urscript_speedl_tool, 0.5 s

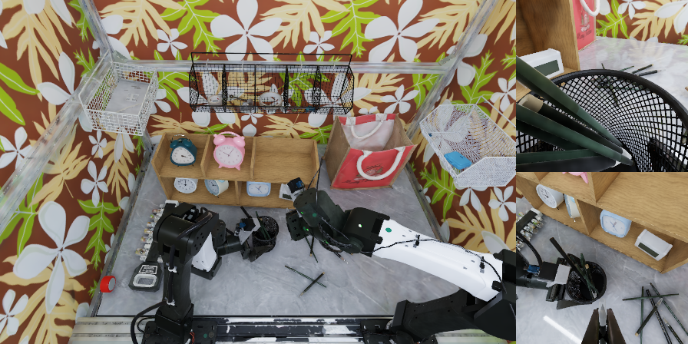R 97 647 379, -39 69 61, 88 8 47, 7. L 30 825 406, 92 19 35, 35 -1 -93, 83. Camera 872, 1 77 64, 100 -1 0

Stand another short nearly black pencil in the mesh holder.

speedl(in_tool([0.027, -0.059, 0.108, 0.11, 0.31, -0.20]), a=5) # right
rq_move(255) # right
speedl(in_tool([0.000, 0.000, 0.000, 0.00, 0.00, 0.00]), a=5) # left
rq_move(44) # left
